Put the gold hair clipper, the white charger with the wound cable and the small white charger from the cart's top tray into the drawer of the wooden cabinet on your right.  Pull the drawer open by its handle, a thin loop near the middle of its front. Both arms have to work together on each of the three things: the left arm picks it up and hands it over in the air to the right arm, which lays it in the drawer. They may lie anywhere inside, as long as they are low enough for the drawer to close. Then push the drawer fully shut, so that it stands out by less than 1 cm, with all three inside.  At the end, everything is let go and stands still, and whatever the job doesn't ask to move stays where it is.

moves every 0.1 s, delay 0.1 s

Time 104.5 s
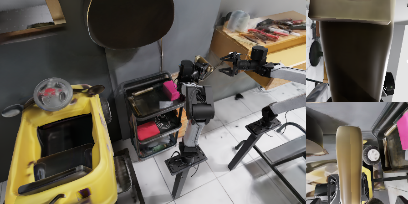C547 R593654468403514521513599497075 L577653462581501558499400503039

R487492496502497509500 L500502501
R489492496503498509500 L500502501
R490495495502498508500 L500502501
R490496495502498508500 L500502501
R490496496502498507500 L500502501
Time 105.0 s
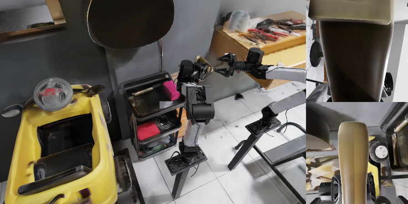C547 R588654468402507518506600496075 L577653462581501558500400502039

R493495496502499506500 L500502501
R497495496502499505500 L500502501
R499495496502500504500 L500502501
R500497496502500503500 L500502501
R500499496 L500502501
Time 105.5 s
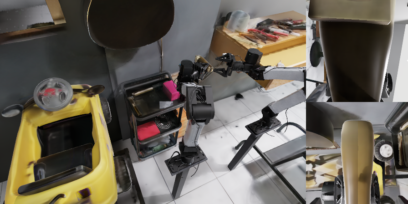C547 R586653468401503517503600497075 L577653462581501558500400502039

R500500496
R499499496
R499497498
R500496499
R501498500
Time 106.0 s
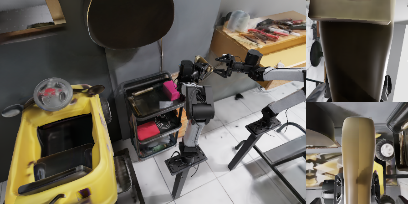C547 R586653467401502516502600498075 L577653462581502558500400503039

hold
hold
hold
hold
hold
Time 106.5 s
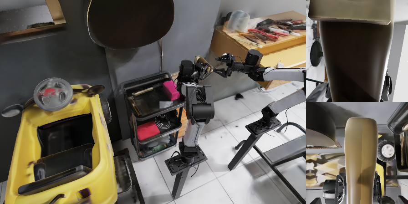C547 R586653467401501517501600499075 L577654462581502558500400503039

hold
hold
R488503509
R478504518499500499500
R471504524
R477497520
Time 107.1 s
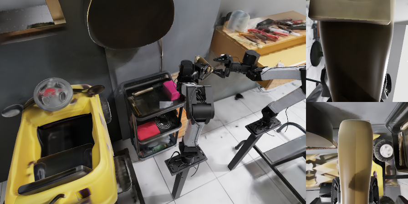C547 R581657470401505516504600495075 L577654462581502558500400503039

R480490513503501502500
R480488508503501503500
R478489508503501502500
R480492509
R484492509
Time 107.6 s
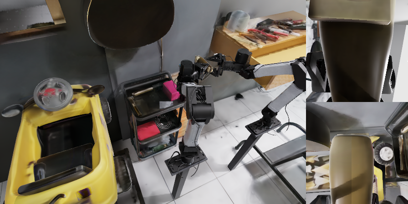C547 R574656473401504516504600496075 L577654462581502558500400503039

R486493508
R487493507
R487493507
R487493507
R488493507
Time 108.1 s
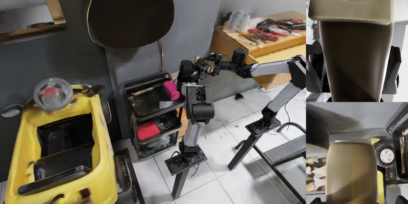C547 R570656474401504517504600496075 L577653462581502558500400503039

R491494506
R494494505
R495494504
R495494504
R495494504
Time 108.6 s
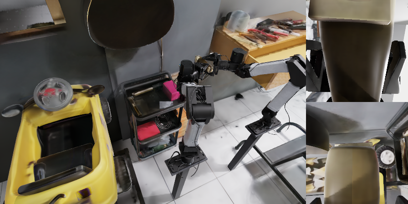C547 R569656474402504517504600496075 L577653462581502558500400503039

R496495503
R498496502
R499498501
hold
hold
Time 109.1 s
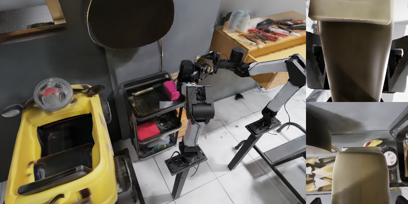C547 R568654475402503517502600497075 L577653462581502558500400503039

hold
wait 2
R500500500500499500460
R500501500500499500460
R500500500500499500460
R500500500500500500460
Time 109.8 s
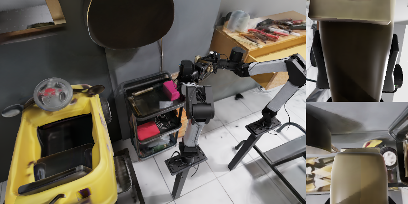C547 R568655475402503517502600497050 L577653462581502558500400503039

R500500500500500500460
R501500500500500500460
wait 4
L500500499499500499520
L500500499499500499520
L500500500500500499518
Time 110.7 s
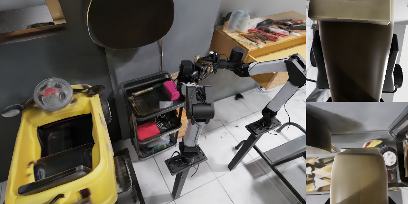C547 R568655475402504517503600497050 L577652463581500558500400501057

R500497499 L500505499
R500497499 L500506499
R500497499 L500506499
R501497500 L497506497
R502497500 L495506495
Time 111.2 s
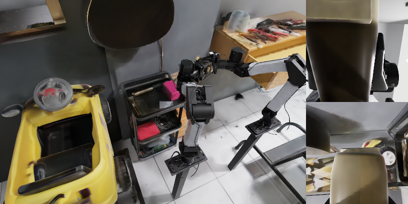C547 R568656475402504517503600496050 L577652463581500558499400501057

R511497503 L483506486498500501500
R520497506 L471506478497500502500
R520497505 L474505478497500502500
R530493501502502497490 L479504478497501506505
R536488495503503493490 L482509479496502510505
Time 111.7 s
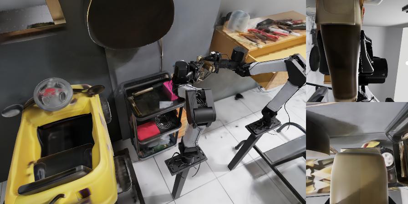C547 R573657479402505519505600495050 L567650459579500562501400499059

R539487492504503492490 L482512480494501511500
R543489493504505489490 L479508482495500514500
R542498492502505485490 L481507482495500516500
R544502492501506482490 L480508481494499517500
R530501493500504487490 L488512483494500512500
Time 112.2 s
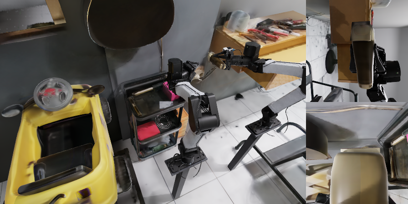C547 R590652477405516527517599500050 L558649455575514564518402500062

R531496492501504487490 L488514481493500511505
R534495492502505486490 L486515482493500512505
R543492492503507484490 L480509482494498515500
R547488491504507483490 L481507482495498516500
R547490489503507482490 L483510481493498515500
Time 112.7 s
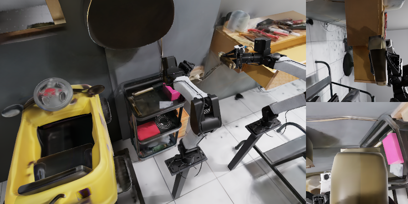C547 R604648476412530536533594501050 L551649451570527566535406502066

R547495489502507482490 L484513480492498514500
R533503489500504486490 L490513483493499510500
R533504488499504486490 L491513484493499509500
R536501488499504485490 L491511485493499508500
R544494489501506484490 L488507485494499509500
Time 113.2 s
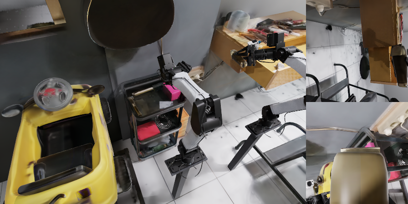C547 R619646475422544544550587500050 L545650447563539567548412506066

R531494489502504488490 L492506488495499507500
R530498487501503487490 L494508488495500506500
R534500487500503486490 L495510488494500505500
R542496489500505485490 L493507488495499506500
R544495493501506484490 L493505489495499506500
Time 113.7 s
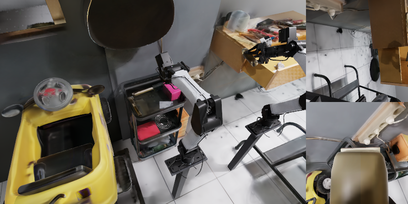C547 R635641474436553555563577499050 L541650445557545568556417508066

R543500494500505484490 L494505489495499505500
R541503494498504484490 L496505489495499505500
R541504498498503484490 L496506490495499504500
R540503500499503485490 L497505489495499504500
R539503502499503485490 L496503489495499504500
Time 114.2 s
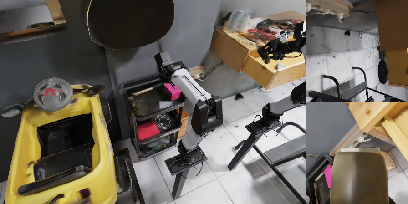C547 R654639477454563563577563493050 L539650444553550569561422510066

R538504505500503486490 L496502489496499505500
R537503509500503486490 L496503489496500505500
R538503512500504487490 L497504488496500504500
R526502508499502491490 L498504489496500503500
R526502510500502491490 L499503489496500503500
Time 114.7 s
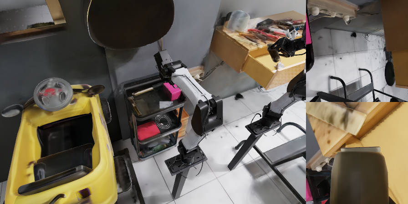C547 R671640482470569566586549488050 L537650443549553569566426511066

R529501514501503490490 L499502489496499503500
R536500519502505489490 L498501489496499504500
R530499518502504490490 L499502489496500503500
R531498519503504490490 L499501488496500503500
R533496520504504489490 L498502488496500503500
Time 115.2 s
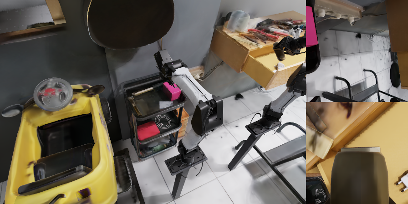C547 R682642488481572567591539484050 L536650443545556569569429512066

R540495523505506488490 L498502488496499504500
R533496520504505489490 L499502488496500503500
R533496521504505489490 L499502488497500503500
R535494522504505488490 L499501487497500503500
R542493525505506487490 L498501487497499504500
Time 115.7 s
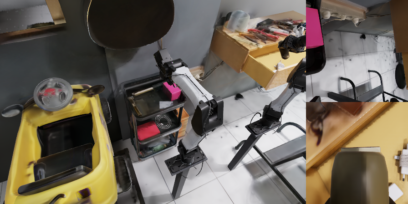C547 R694643496495572570594527479050 L534650442542559569572432513066

R535494521505505489490 L499501488497499503500
R536494521504506489490 L499500488497500503500
R537493521505506488490 L498500488496500504500
R541492524505506487490 L498500488496500504500
R536493521505506488490 L499502488496500503500
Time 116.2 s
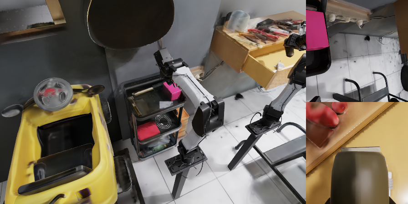C547 R708644504508570571595516474050 L532648441538560570576436514066

R532492519505505489490 L499504488496500502500
R528490516505505490490 L500504488496500502500
R527489515505505491490 L500503488496500502500
R525489514505504492490 L501503489496500502500
R521489512504504493490 L501502489496500501500
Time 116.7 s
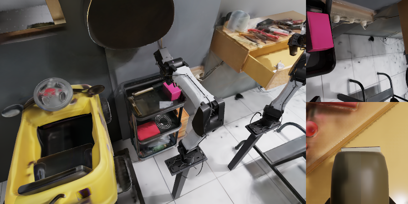C547 R717645510518567572595507470050 L531649440535562570578439515066

R518489510504503494490 L502501489497500501500
R516489508504503494490 L502501489497500501500
R514490507504503494490 L502501489497500501500
R514491507504503495490 L502501489497500501500
R514492508503503495490 L502502489497500500500
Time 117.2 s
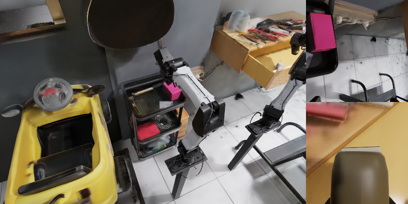C547 R721644512523565572595502468050 L531649440534563570579440516066

R513493507503503496490 L503502490497501500500
R511492505503502497490 L503502490497501500500
R508490503503502497490 L503502490497501500500
R507489503503502498490 L503501491497500500500
R506489503503501498490 L502500493
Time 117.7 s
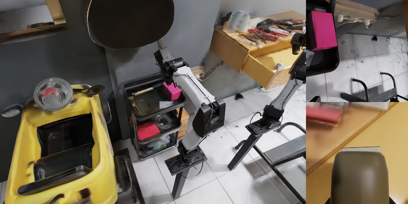C547 R723645513525565572594501467050 L531649439533564569579441517066

R505490503503501498490 L501500496
R504494502503501499490
R503497501
R502498501
hold
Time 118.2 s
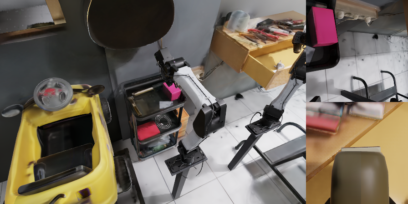C547 R725642514527562574594500466050 L531649437533565568579441517066

hold
hold
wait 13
R505515502496501501490
R510528504492501502490
R516541506489502504490
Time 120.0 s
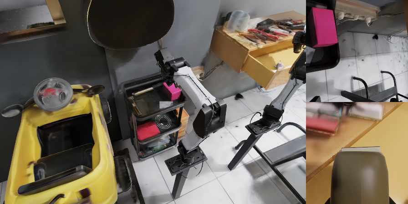C547 R725644514526563573594501466050 L531649437533565568579441517066

R516539506489502503490
R517540504488502503490
R516538502488501502490
R517540502487501502490
R515532501489501502490
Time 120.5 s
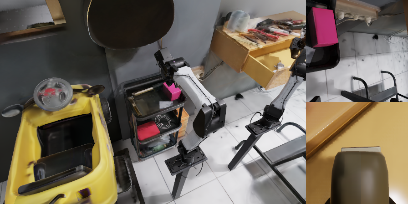C547 R731660518523573564593503464050 L531649437533565568579441517066

R515531501488501502490
R514530501488501502490
R515530501488501501490
R512528498489501501490
R510527496489500502490
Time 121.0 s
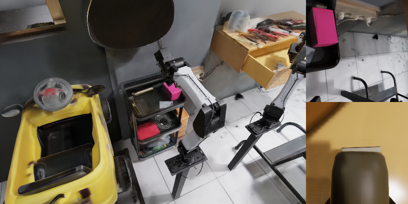C547 R737673521521581555592502462050 L531649437533565568579441517066

R508521496490500501490
R508517497491500501490
R506516496492500501490
R505515494492500501490
R504514493492500501490
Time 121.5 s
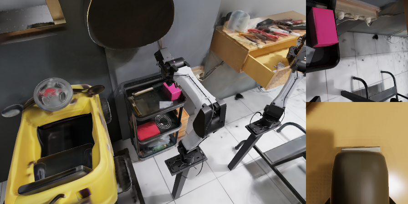C547 R739680522520584551592502461050 L531649437533565568579441518066

R504512494492500501490
R504512494493500501490
R503512494493499501490
R502512493493499501490
R501509493493499501490
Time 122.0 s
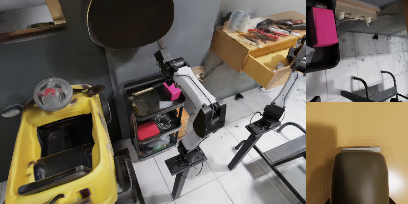C547 R741683522519585548592502461050 L531649437533565568579441518066

R501507493494499500490
R500505493494499500490
R500504493494499500490
R500504493495500500490
R500505493495500500490
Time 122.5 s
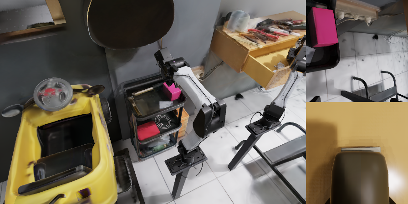C547 R741683522519586547592501461050 L531649437533565568579441518066

R499506493495500501490
R499505495496499501490
R499503497
R499503497
R499503497
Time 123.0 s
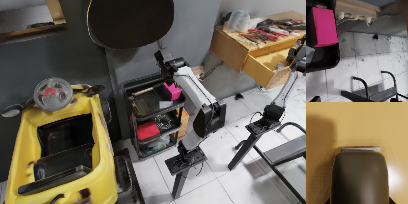C547 R741683521519587545592500462050 L531649437533565568579441518066

R499503498
R499503498
R499503498
R499503498
R499503498
R499503498
R499503498
R499503498
R499503498
R499503498
R499503498
R499503498
R499503498
R499503498
R499503498499501501519
R499503498499501501519
R499502498499500500517
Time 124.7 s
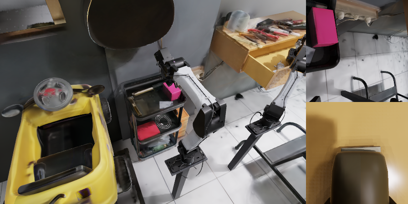C547 R741684520518588544592500462059 L531649437533565568579441518066

R500500502
R500498505
R500496505
R501496505
R501496504
R502496504
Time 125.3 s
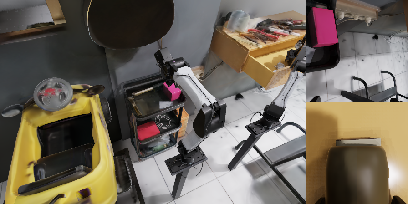C547 R741685519518589543592500461067 L531649437533565568579441518066

R501497503
R501497502
R500498501
hold
hold
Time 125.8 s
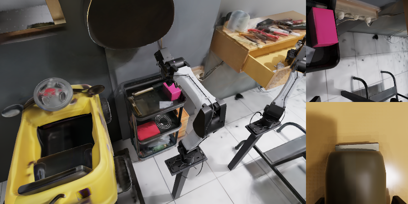C547 R742685520519588544592499461067 L531649437533565568579441518066

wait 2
R493482497504500499500
R486465494509499497500
R479445490514498495500
R476427491519498493500
R474418492523497492500
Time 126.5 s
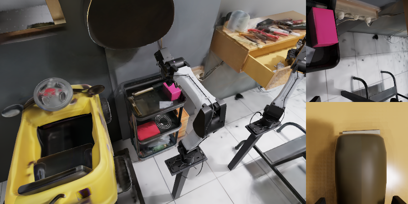C547 R737675515522584549592499461067 L531649437533565568579441518066

R472421492523496492500
R476432485522496493494
R480440480520496494494
R490455473518496496483
R500464468516496496486
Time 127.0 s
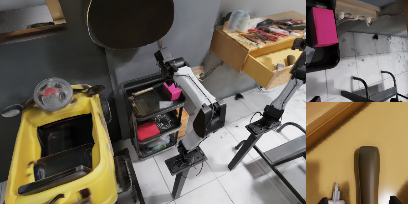C547 R728649507527566570593499464055 L531649437533565568579441518066

R506475469513496497493
R508481469511495496481
R507484469511493496481
R508486465511493496491
R504486475509493496500
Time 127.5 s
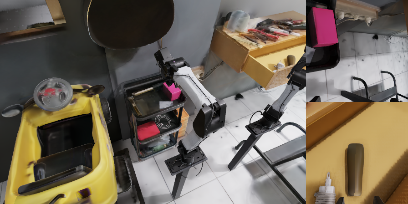C547 R734645490530557577593502463030 L531649437533565568579441518066

R502486476510492495483
R503489473510491494483
R505492466510492495491
R504500467511492494493
R499509473512490494493
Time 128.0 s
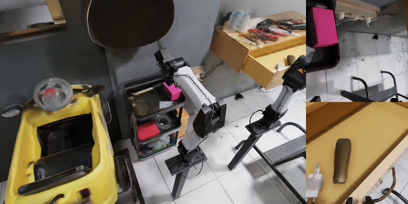C547 R739645476530548582593503464010 L531649437533565568579441518066

R494510483510490494500
R492514491509491494500
R491517496509492492500
R490525496509493493500
R491526501509494492500
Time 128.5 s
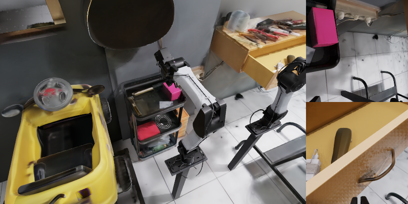C547 R736658469526542587595506469005 L531649437533565568579441518066

R491523507509495492500
R488511518508496492500
R488498525507497492500
R487487534506497493500
R489486534504500494500
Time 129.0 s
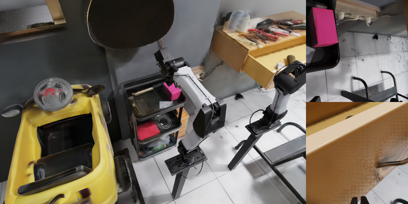C547 R730668475522535591597503475005 L531649437533565568579441518066

R489489536503502497500
R483490543503500498500
R485490536504499499500
R485491537504499499500
R485492539504499500500
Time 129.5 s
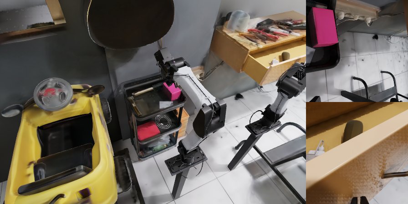C547 R725667487526536590596500472005 L531649437533565568579441518066

R486493538503499500500
R484493541503499500500
R483492543503499500500
R485488540504499499500
R484487542504499499500
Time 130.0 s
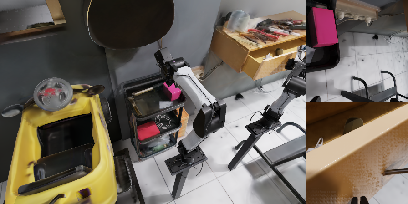C547 R719669501526537589596500472005 L531649437533565568579441518066

R483487544504499499500
R484486541505499499500
R484486541505499500500
R485486537505499500500
R487485534505499500500
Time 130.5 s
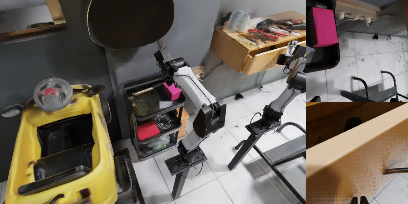C547 R713670514526538589596499472005 L531649437533565568579441518066

R490485525505498499500
R492485523505498499500
R492485521505498499500
R491485523505498500500
R491485521505497500500
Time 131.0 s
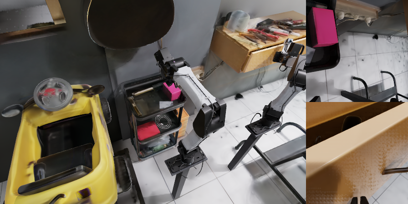C547 R711670519528538588596499471005 L531649437533565568579441518066

R491485520506497500500
R491485519506497499500
R491485520506497499500
R490484521505497499500
R490485521505497500500
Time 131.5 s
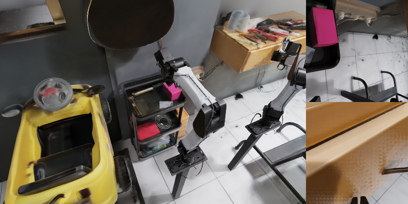C547 R710670522528538588596498471005 L531649437533565568579441518066

R491484518506497500500
R492484515506497500500
R493484513506497500500
R493484512505497500500
R494484512505497499500
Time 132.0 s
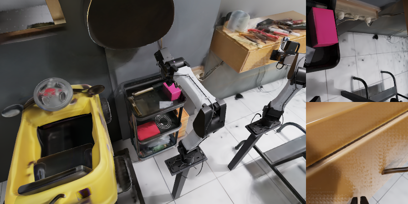C547 R709670524528538588595499470005 L531649437533565568579441518066

R494484513505496499500
R494485511505497499500
R494485509505497499500
R493486509506496499500
R493486509506496499500
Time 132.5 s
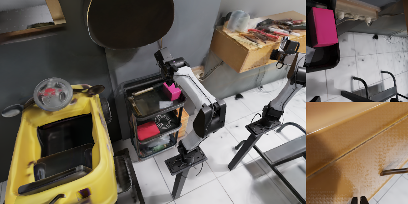C547 R710670525528538588595499470005 L531649437533565568579441518066

R494472490505496499517
R495458471505496499517
R492446454506495500528
R495443441504496500519
R501471454499499500509
